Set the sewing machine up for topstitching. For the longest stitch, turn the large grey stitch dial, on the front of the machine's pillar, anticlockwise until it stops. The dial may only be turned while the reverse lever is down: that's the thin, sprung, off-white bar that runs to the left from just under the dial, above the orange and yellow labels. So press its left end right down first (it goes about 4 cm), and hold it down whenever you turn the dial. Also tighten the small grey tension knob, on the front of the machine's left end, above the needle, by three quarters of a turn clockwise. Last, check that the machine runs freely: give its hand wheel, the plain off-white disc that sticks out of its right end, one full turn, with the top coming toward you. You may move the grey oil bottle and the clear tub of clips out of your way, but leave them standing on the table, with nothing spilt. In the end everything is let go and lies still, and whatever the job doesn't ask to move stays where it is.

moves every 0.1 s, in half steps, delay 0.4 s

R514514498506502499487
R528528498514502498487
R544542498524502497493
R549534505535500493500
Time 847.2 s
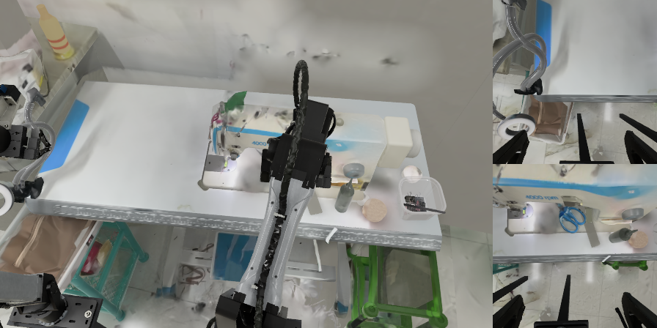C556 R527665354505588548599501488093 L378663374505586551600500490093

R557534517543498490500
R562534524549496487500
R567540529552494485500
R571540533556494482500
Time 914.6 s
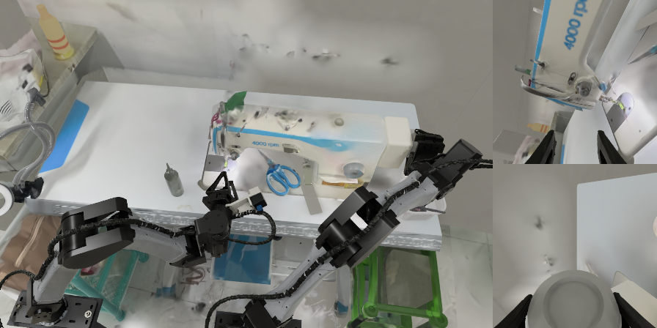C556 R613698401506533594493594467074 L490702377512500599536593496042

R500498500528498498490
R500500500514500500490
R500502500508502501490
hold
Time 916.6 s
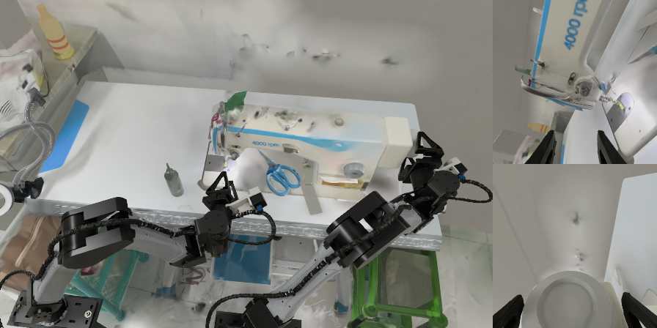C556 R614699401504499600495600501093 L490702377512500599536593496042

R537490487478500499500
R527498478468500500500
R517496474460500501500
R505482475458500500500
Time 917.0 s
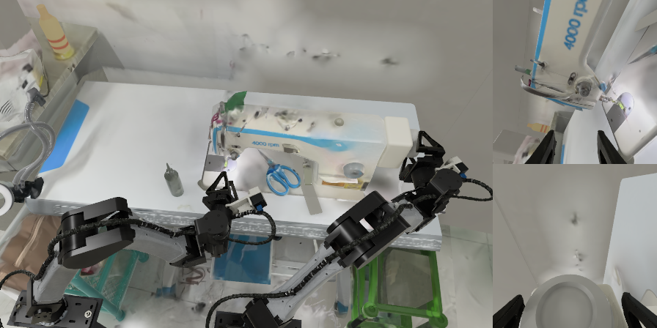C556 R616698402503502600495600499093 L490702377512500599536593496042

R499464476457502498500
R495454476455502496500
R491450479455502496500
R484458486455502496500
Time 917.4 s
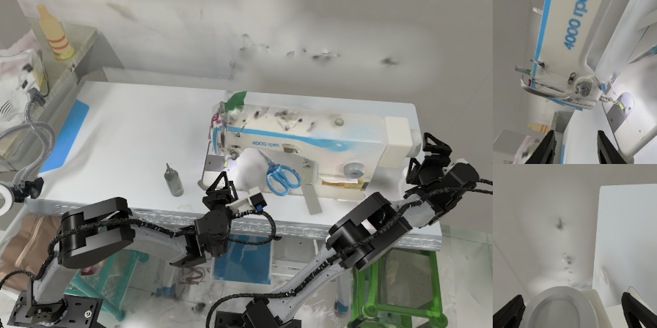C556 R620703400503523597490597477093 L490702377512500599536593496042

R469480494454502500500
R454510504458500504500
R447534511463500507500
R462546503471502510500
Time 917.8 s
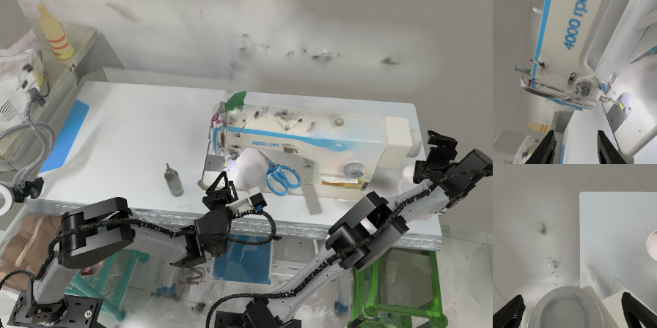C556 R621697398506540592492592461093 L490702377512500599536593496042

R468534504483498510500
R488514502492498503500
R503502495
R507498495
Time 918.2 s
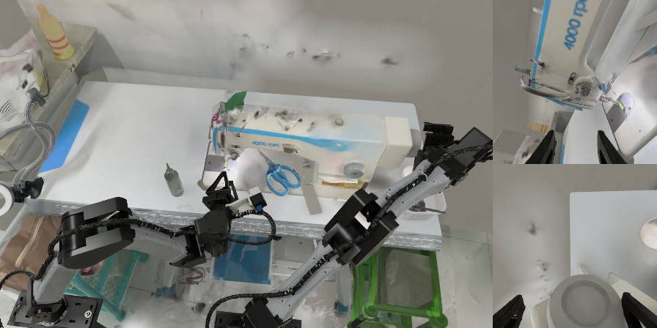C556 R615697400506555583491583445093 L490702377512500599536593496042

R509496495
R508494497500500498478
R508494497502500500478
R506494497502502500488
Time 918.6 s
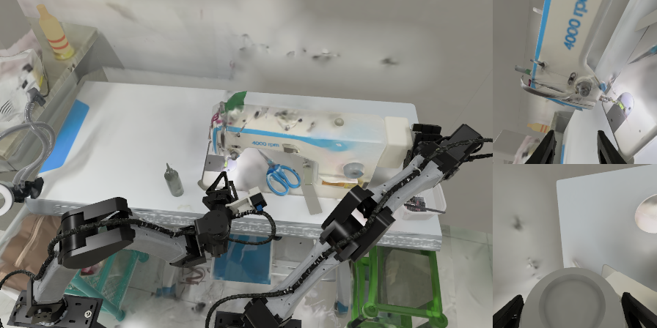C556 R612699401504558581490581442093 L490702377512500599536593496042

R504496497
R504496497
R504496497
R504496497516500498489
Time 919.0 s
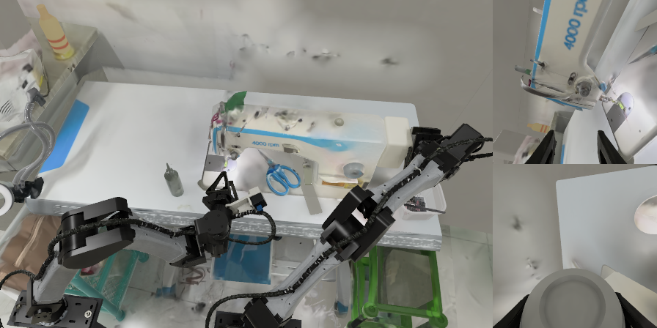C556 R612699401504559581491581442076 L490702377512500599536593496042

R504496497532500498490
R504494499550498495490
R506494499558498496490
R506494499564496495490
R504494497566494495490
R504494497564494495490
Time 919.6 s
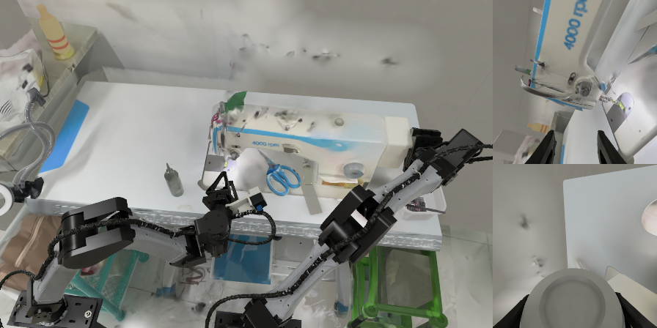C556 R612699402504544590493590457076 L490702377512500599536593496042

R502496498561494492490
R498496500545492488490
R498496500527496488490
R498498498513498490490
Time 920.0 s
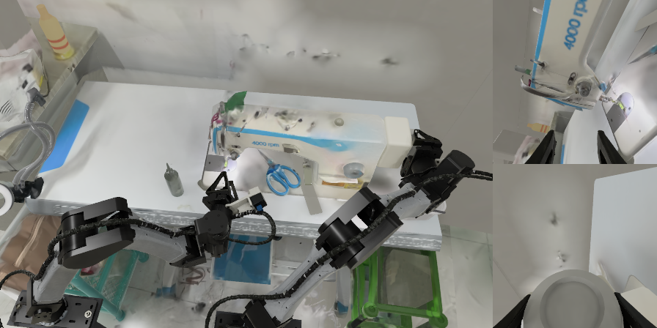C556 R613698401505518598491598482075 L490702377512500599536593496042

R498500498507500493490
R498500500505500493490
R498500498505500493490
R498500498503500494490
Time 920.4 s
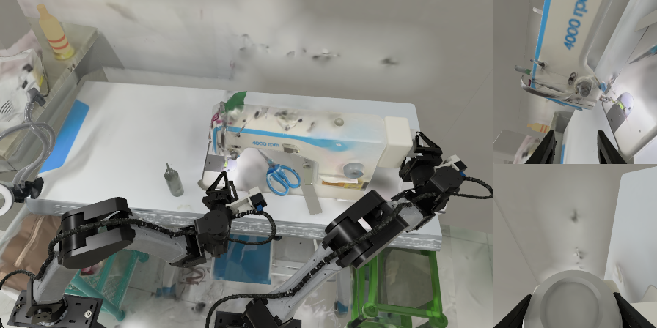C556 R613698401502501600493600499075 L490702377512500599536593496042

R498500498503500494490
hold
hold
hold
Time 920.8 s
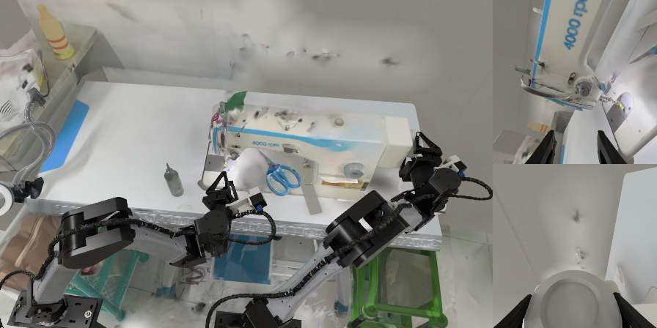C556 R613698401502499600493600501074 L490702377512500599536593496042

hold
R498502500499500494520
R498500500499500494520
R498502500499500496514
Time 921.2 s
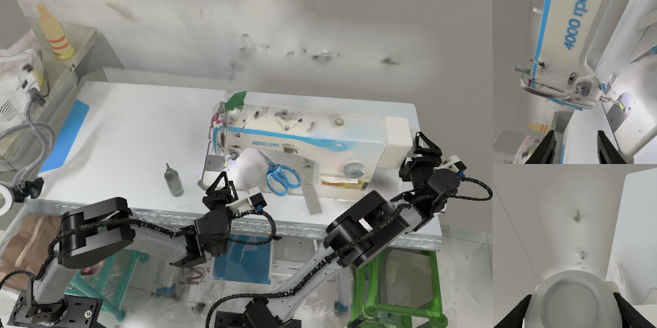C556 R613698401502499600494600502074 L490702377512500599536593496042

R497504505
R495506505
R497504505497498505500
R514504502495498507500
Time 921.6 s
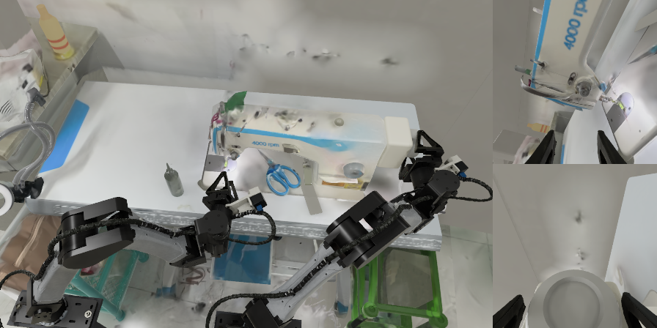C556 R614697401503497600498600503093 L490702377512500599536593496042

R534504499493500507500
R538500497483500506500
R539498489475502505500
R524500485465502507500
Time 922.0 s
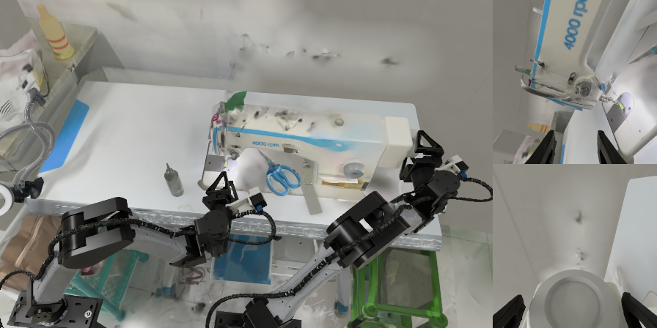C556 R614698401503498600498600502093 L490702377512500599536593496042

R510496485458502506500
R498482486456500504500
R494464485454502502500
R490450485454502500500
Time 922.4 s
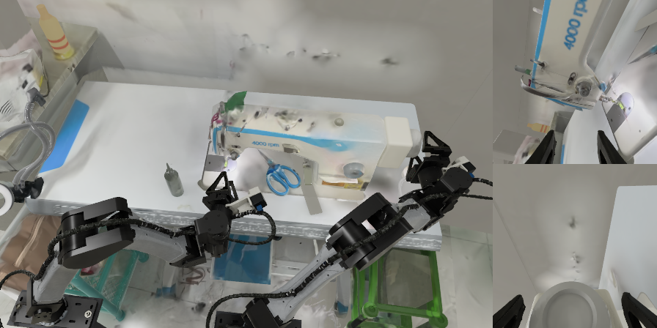C556 R620700400504508600495600492093 L490702377512500599536593496042

R484452486452504501500
R472464490452504501500
R460484499450502505500
R445508510455502508500
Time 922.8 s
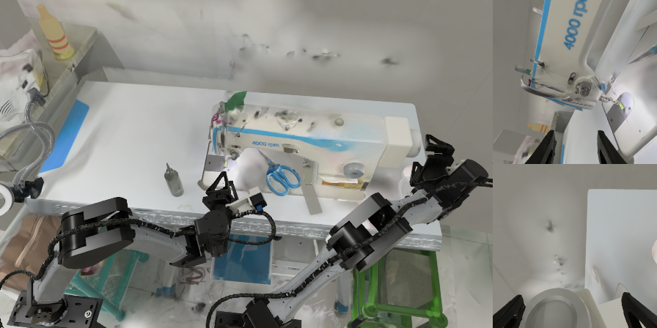C556 R622701398504532595492595468093 L490702377512500599536593496042

R440526516461502509500
R452544506469502512500
R468532500480502513500
R482516498489502508500
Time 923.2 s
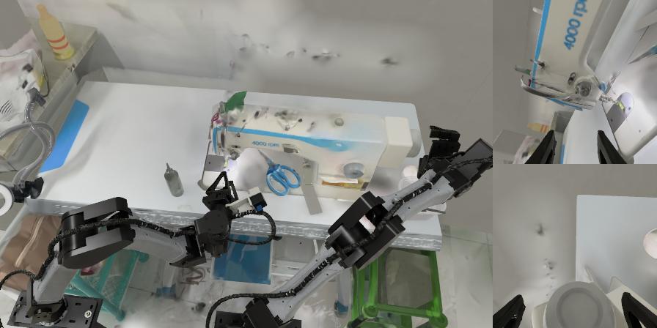C556 R619693400507547588495588454093 L490702377512500599536593496042

R494506497494502503500
R496502499
R496502499
R494500499496502503478
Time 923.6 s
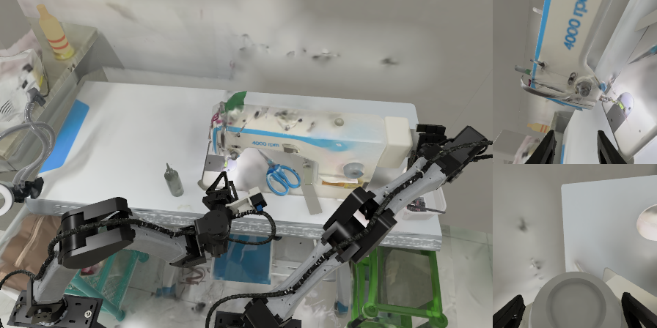C556 R614698401504557582491582444093 L490702377512500599536593496042

R494498501498500502478
R496496503500500502489
R494500499
R494500499
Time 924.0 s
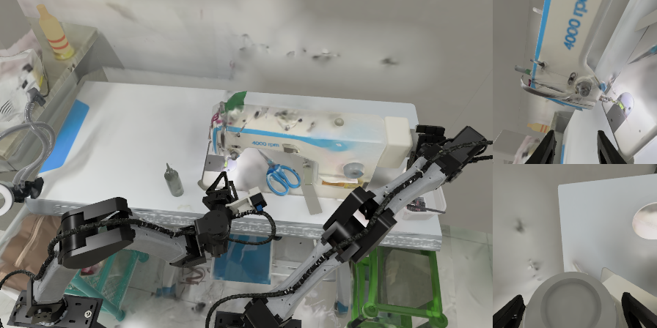C556 R614699400505558581490581443083 L490702377512500599536593496042

R496500499
R496500499512500502490
R496500499528498500490
R496498501548496499491
R498496502560494498490
R498494502566492497490
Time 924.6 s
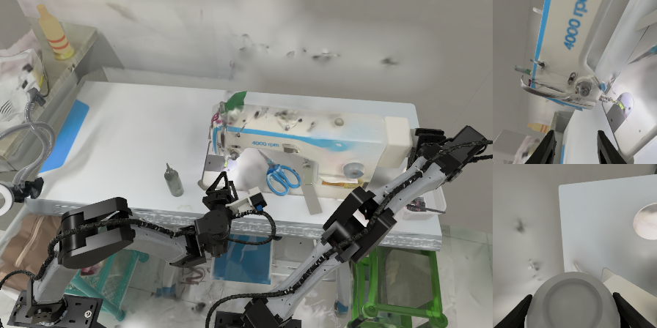C556 R614698401505557582491582444074 L490702377512500599536593496042

R498494500570492497490
R496496501568490497490
R498496500566490495490
R498496498548490496490
